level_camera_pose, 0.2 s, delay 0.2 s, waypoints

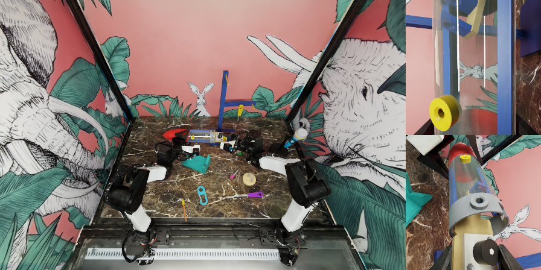R 93 696 528, -86 16 48, 18 -79 58, 47. L -81 701 549, 50 8 86, 7 99 -13, 71. Camera 886, 0 78 62, 100 0 0
R523674382414516548518421558047 L480675387550508586507599487071

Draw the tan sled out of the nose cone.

R523674382414516548518420557080 L480676387551508586506599486030
